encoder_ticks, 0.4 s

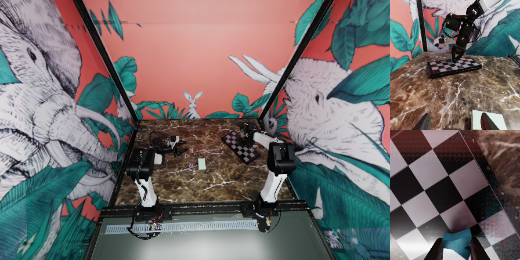R joints 1 112 77 -36 0 0, 433 -298 53, 33 1 -94, 2 -100 0, 26. L joints -3 111 42 66 77 2, 358 119 161, 17 -99 -1, -98 -17 3, 54. Camera -116 87 906, 63 -3 -77, -4 -100 1
2063,3317,2924,1644,2044,2050,26,2013,3309,2523,2793,2924,2074,54

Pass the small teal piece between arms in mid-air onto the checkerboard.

2063,3320,2917,1647,2042,2047,0,2013,3309,2523,2793,2923,2074,55
